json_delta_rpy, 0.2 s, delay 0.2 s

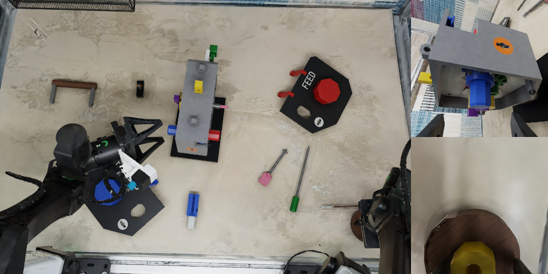R 127 -415 39, -2 -25 -97, -100 -4 3, 60. L 304 99 165, 44 -89 -15, -31 1 -95, 59. Camera 33 -11 1002, 30 0 -95, 3 -100 1

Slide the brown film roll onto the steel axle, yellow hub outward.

{"right": {"position": {"x": -0.4, "y": 0.5, "z": 0.1}}, "left": {"grip": 0.63}}
